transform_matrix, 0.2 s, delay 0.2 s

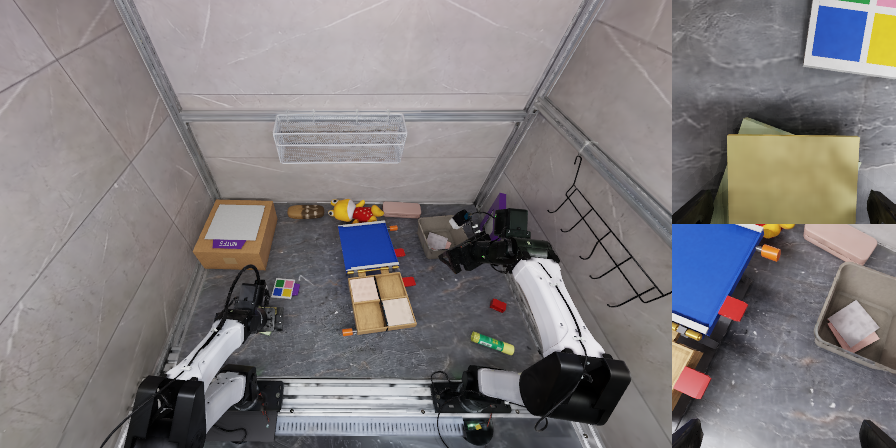R 333 -285 233, 56 32 -77, 50 -87 0, 92. L 209 291 24, 37 1 -93, 4 -100 0, 93. Camera -122 54 892, 65 1 -76, 1 -100 0
right matrix: 0.666 0.498 0.556 0.333 0.383 -0.867 0.318 -0.285 0.640 0.002 -0.768 0.233; gripper: 0.092
left matrix: 0.927 0.039 0.373 0.209 0.036 -0.999 0.014 0.291 0.373 0.000 -0.928 0.024; gripper: 0.093

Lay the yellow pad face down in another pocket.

right gripper: 0.093
left matrix: 0.927 0.039 0.373 0.209 0.036 -0.999 0.014 0.290 0.373 0.001 -0.928 0.023; gripper: 0.051
